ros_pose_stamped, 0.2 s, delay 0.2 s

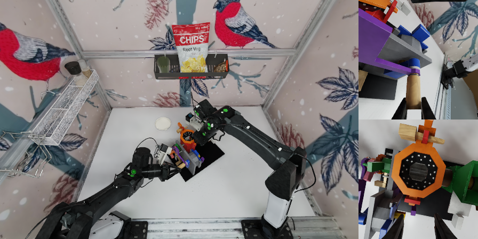R 351 -33 182, 24 24 -94, 71 -71 0, 41. L 221 73 126, 19 -91 -36, -61 -39 69, 17. Camera -51 62 798, 65 0 -76, -1 -100 -1
right_pose: {position: {x: 0.3508, y: -0.0331, z: 0.1822}, orientation: {x: -0.911, y: -0.375, z: -0.159, w: 0.068}}
right_gripper: {position: 0.0410}
left_pose: {position: {x: 0.2215, y: 0.0733, z: 0.1255}, orientation: {x: 0.794, y: -0.219, z: 0.257, w: 0.505}}
left_gripper: {position: 0.0174}

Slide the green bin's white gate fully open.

right_pose: {position: {x: 0.3509, y: -0.0330, z: 0.1823}, orientation: {x: -0.911, y: -0.375, z: -0.160, w: 0.068}}
right_gripper: {position: 0.0422}
left_pose: {position: {x: 0.2327, y: 0.0812, z: 0.1249}, orientation: {x: 0.798, y: -0.219, z: 0.247, w: 0.504}}
left_gripper: {position: 0.0000}
